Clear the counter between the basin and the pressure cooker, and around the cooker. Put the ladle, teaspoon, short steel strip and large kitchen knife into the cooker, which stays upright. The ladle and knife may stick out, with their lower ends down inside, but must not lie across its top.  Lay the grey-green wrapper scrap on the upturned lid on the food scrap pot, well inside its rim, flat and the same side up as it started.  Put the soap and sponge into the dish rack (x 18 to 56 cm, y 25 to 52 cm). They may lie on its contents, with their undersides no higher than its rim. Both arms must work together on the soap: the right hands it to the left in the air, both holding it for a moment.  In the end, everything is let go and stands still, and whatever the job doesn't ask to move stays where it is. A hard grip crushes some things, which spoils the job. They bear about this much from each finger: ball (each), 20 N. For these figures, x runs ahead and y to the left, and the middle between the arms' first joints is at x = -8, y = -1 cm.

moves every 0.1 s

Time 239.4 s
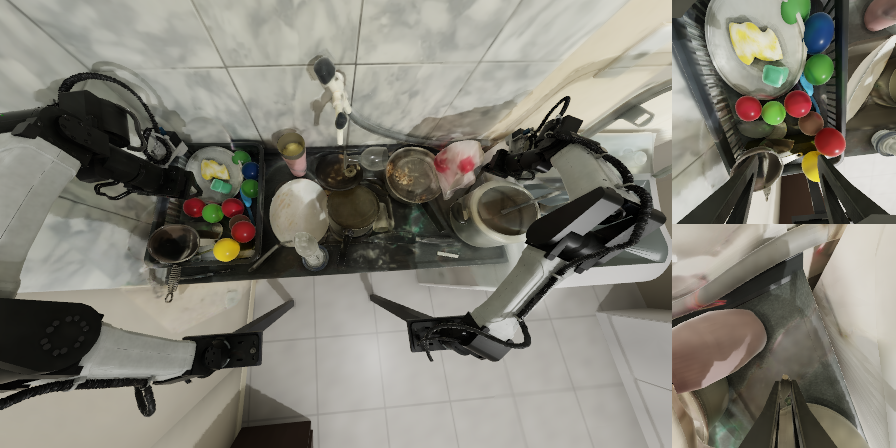C574 R643644345496592539595516472011 L409612302502599516600500490062

R502498502
R502499502
R501498502
R501498502
R502498502
R502498502
R501498502
R501499501
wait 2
R500503500
R499504500500498500490
R498506499499497501490
R498508499499497502490
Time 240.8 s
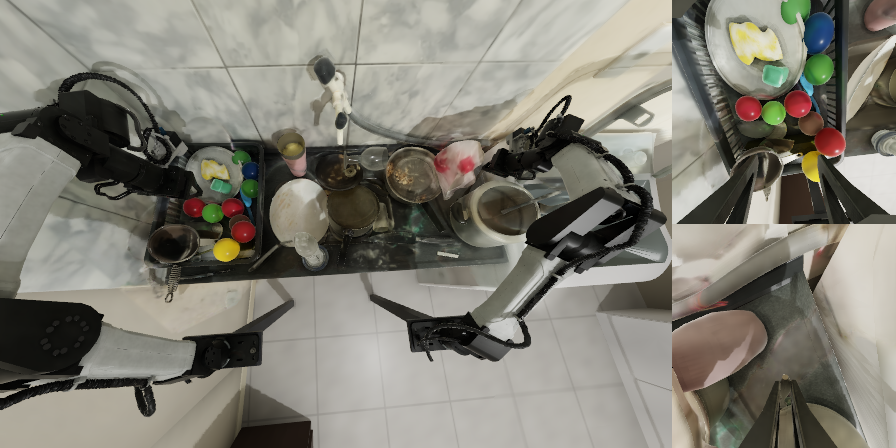C574 R643643345496592540595516472011 L409612302502599516600500490062

R497509498499496502490
R497513497498496502490
R496517495497495503490
R496519494496495503490
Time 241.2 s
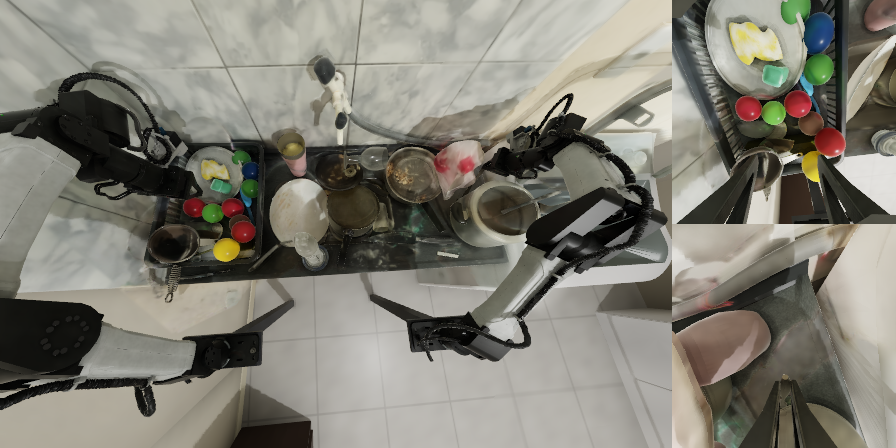C574 R642642346494591540595517475011 L409612302502599516600500490062

R496521494496495503490
R496525493495496503490
R496530491494496504490
R496531490494496504490
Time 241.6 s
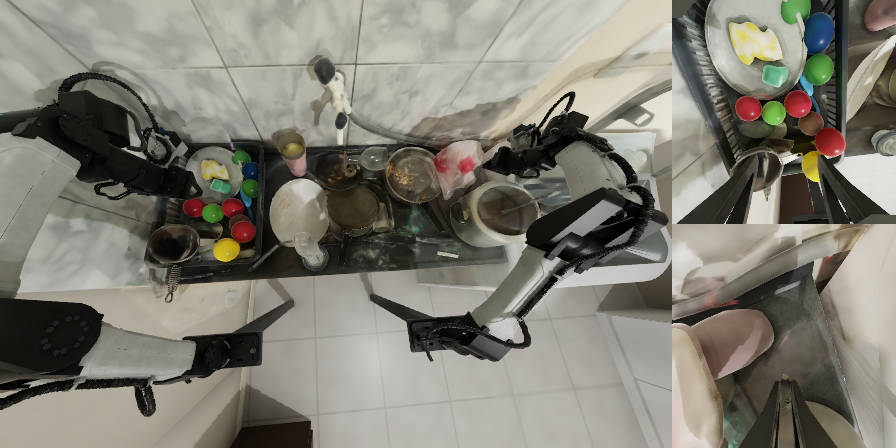C574 R642641346492591541596518478011 L409612302502599516600500490062

R496533490494495505490
R496536489494495505490
R497536489494497505490
R497537490494498504490
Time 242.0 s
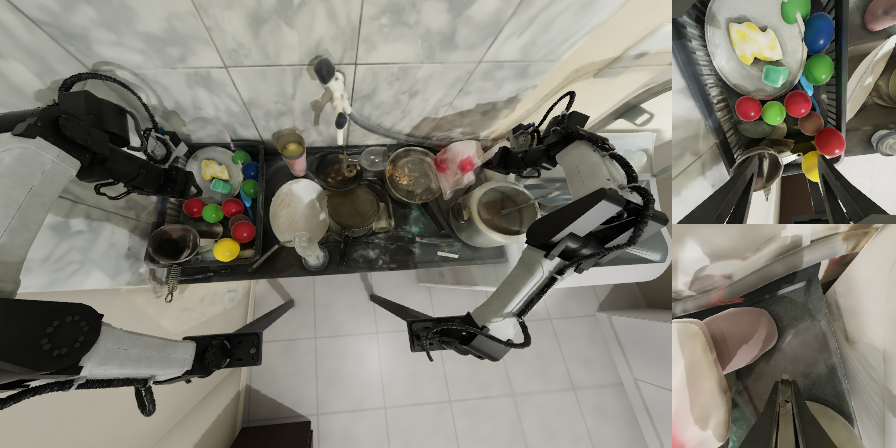C574 R641640346490591541596519481011 L409612302502599516600500490062

R498537490493498504490
R498537490493499504490
R499537489493499504490
R499537490493499504490
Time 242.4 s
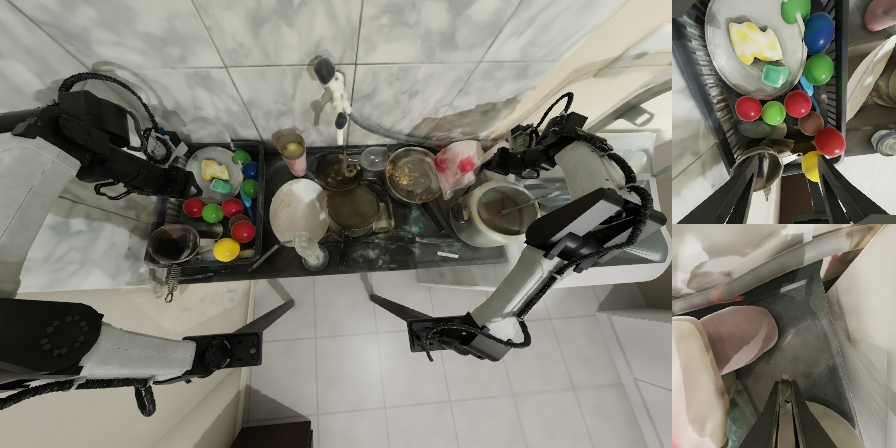C574 R640642345489591540596520482011 L409612302502599516600500490062

R498534491494499503490
R499525492495499502490
R501512494
R502503496
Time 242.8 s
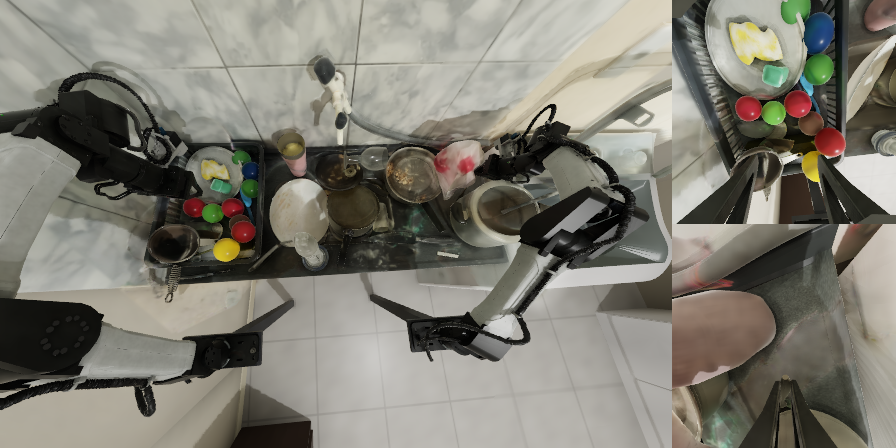C574 R639649344486592536596521482011 L409612302502599516600500490062

R502501497
R502501498
R502501498
R501501499
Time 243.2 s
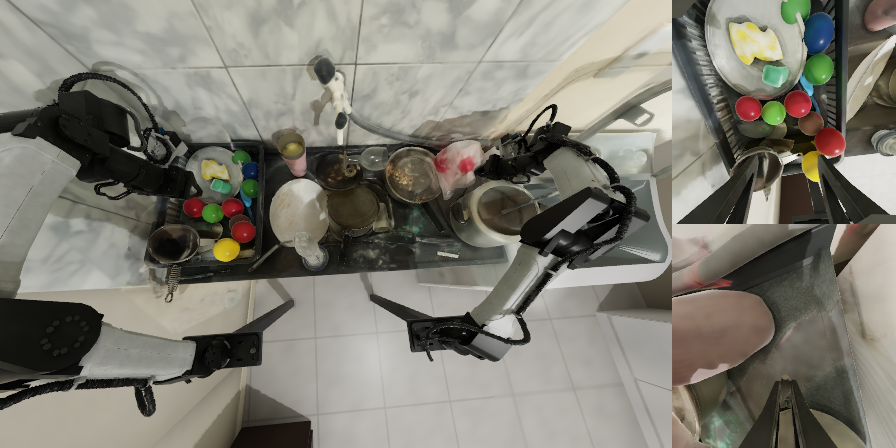C574 R640649344486592536596521482011 L409612302502599516600500490062

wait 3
R502501499
R504502499499501499490
R506501498500501498490
R508500498
R509501498
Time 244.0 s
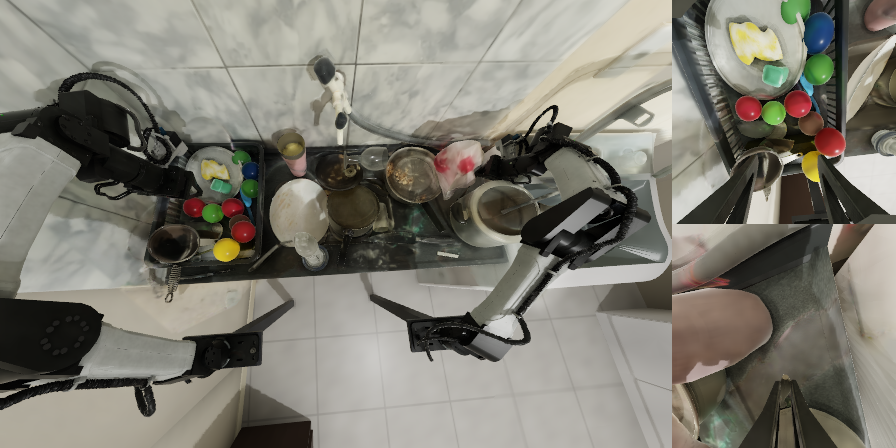C574 R641649343486592535596521482011 L409612302502599516600500490062

R510501498501500498490
R510500499
R510500501502500497490
R508499504503500497490
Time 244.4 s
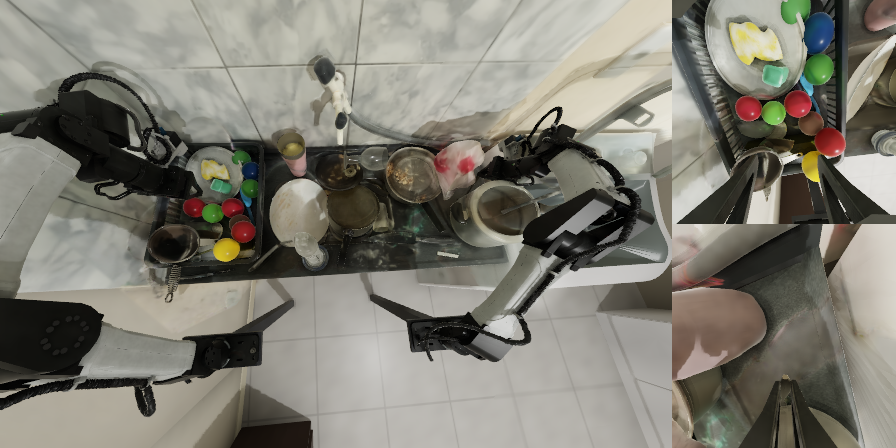C574 R643649342487592536596521481011 L409612302502599516600500490062

R507498507503500496490
R508497509504501496490
R509496511505501495490
R509495514506501495490
R510494515507502494490
R510494517507502494490
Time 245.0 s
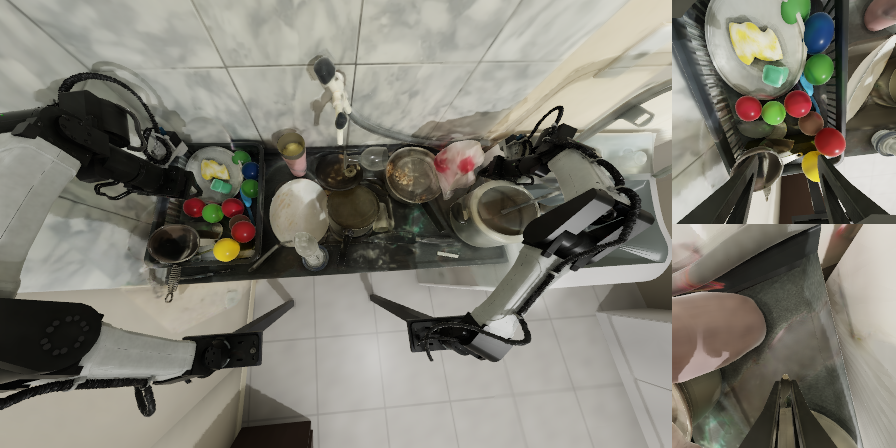C574 R643649343488592538596520482011 L409612302502599516600500490062

R510494517507502494490
R508494517507503494490
R508493517507503494490
R507494515506502495490
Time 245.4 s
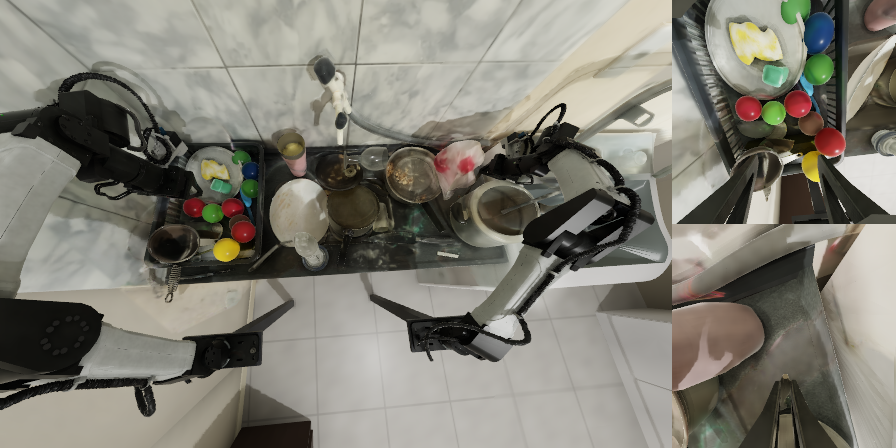C574 R645648345490591541597519482011 L409612302502599516600500490062

R506495512505502496490
R505495511504502496490
R505496511504502496490
R505496510504502497490
R505496510504502497490
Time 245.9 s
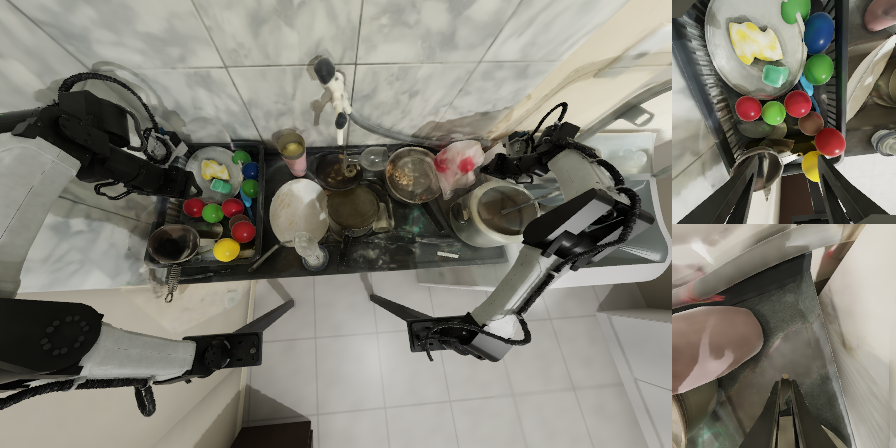C574 R645648346491590542597518482011 L409612302502599516600500490062

R504496509503502497490
R503497506502502498490
R501498504
R499498503
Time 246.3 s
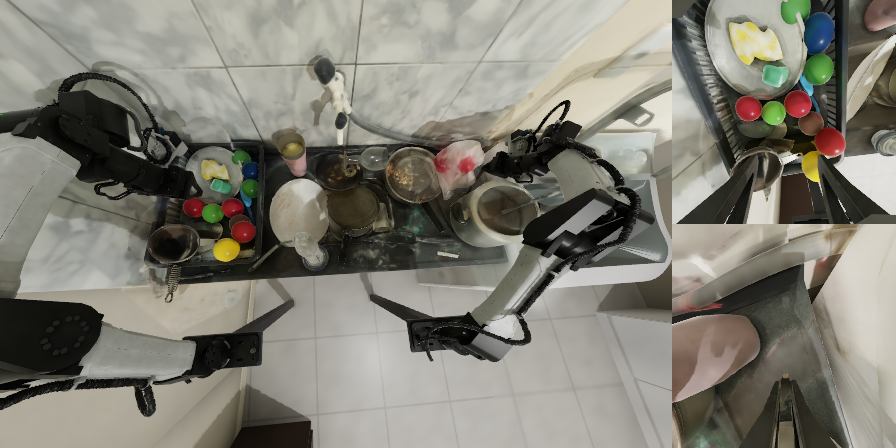C574 R647647348494590544597516480011 L409612302502599516600500490062

R498499502
R498499501
R498499501
R498499501
R498499501
R498499501
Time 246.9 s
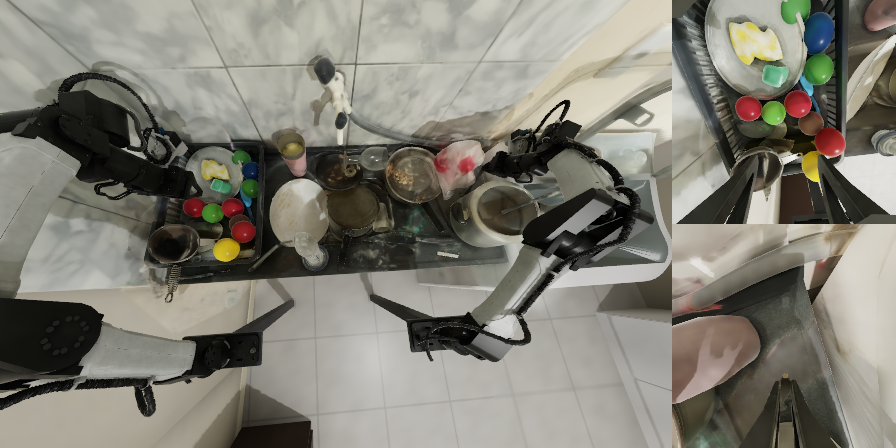C574 R647647348494590544597516480011 L409612302502599516600500490062

hold
hold
hold
hold
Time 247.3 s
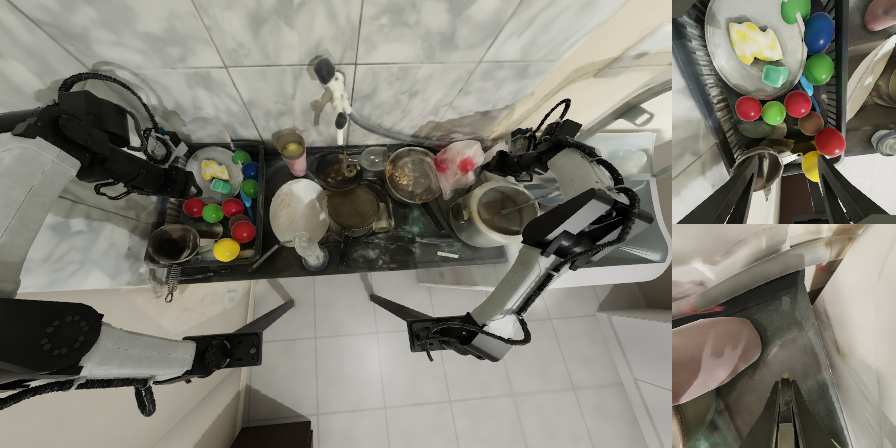C574 R647647349495589545597516480011 L409612302502599516600500490062

R499501498
R499501498
R499501498
R499501498
R499501498
R501499501501500500490
R502497504502501499490
R503496507504501499490
R505495510505502498490
R506493513506502497490
R507493515507502497490
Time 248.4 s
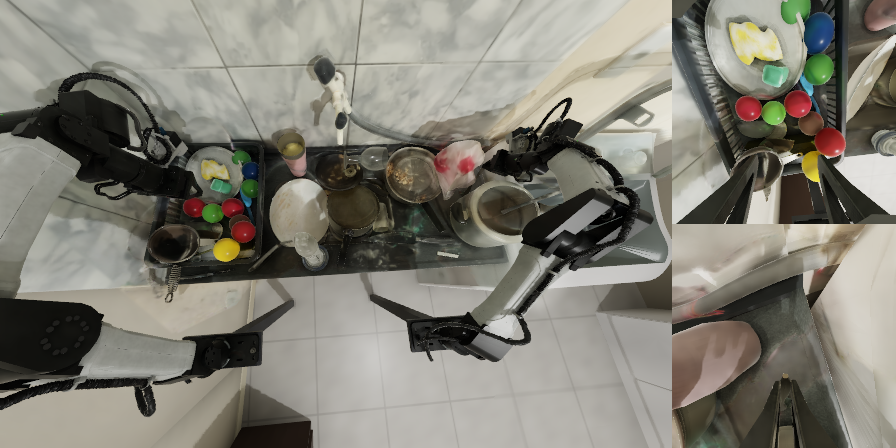C574 R647646350495588546597516479011 L409612302502599516600500490062

R506494513506502497490
R507493513507502497490
R508493514508502497490
R508494513507502498490
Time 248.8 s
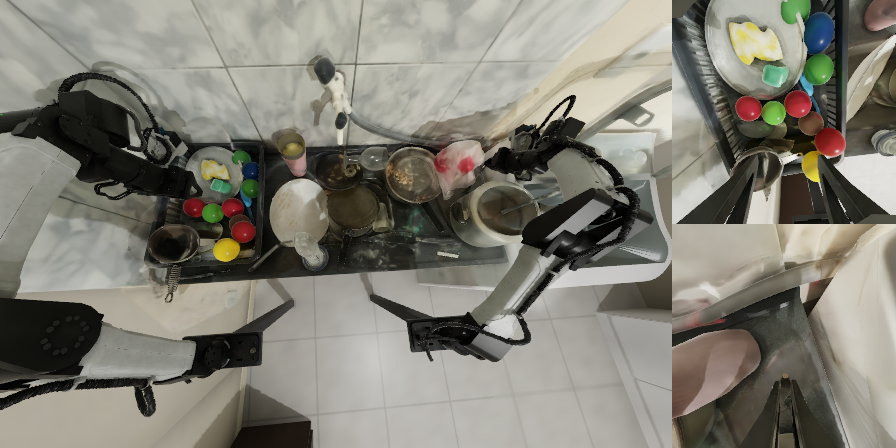C574 R648645352498586550596515479011 L409612302502599516600500490062

R507495512507501498490
R507495512507501498490
R506496511507500499490
R505497508505500499490
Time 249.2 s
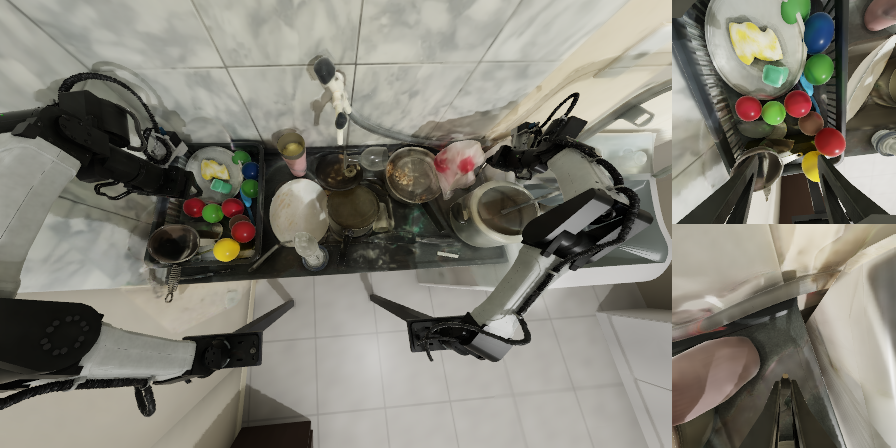C574 R649644354499585553597515478011 L409612302502599516600500490062

R503499506504500500490
R503499505504500500490
R503499505504500500490
R503500505504500500490
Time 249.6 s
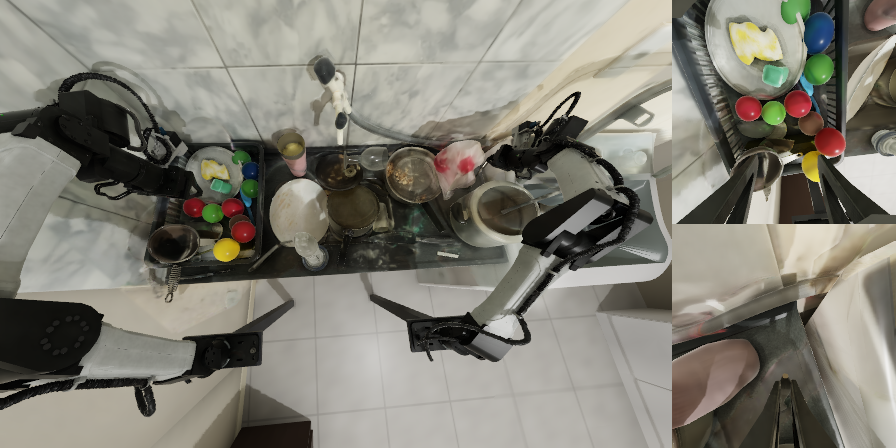C574 R650643355500584555597514479011 L409612302502599516600500490062

R502501503
R500502501
hold
hold
